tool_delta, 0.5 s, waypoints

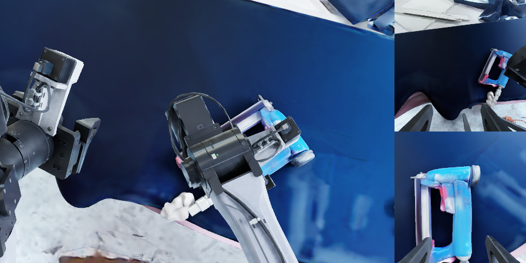R 86 860 292, 38 86 34, 51 11 -85, 68. L -163 662 290, 34 67 66, 89 0 -46, 59. Camera 1054, 0 93 38, 100 0 0

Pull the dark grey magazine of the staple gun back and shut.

R481499510498494498501 L500501500499500500501
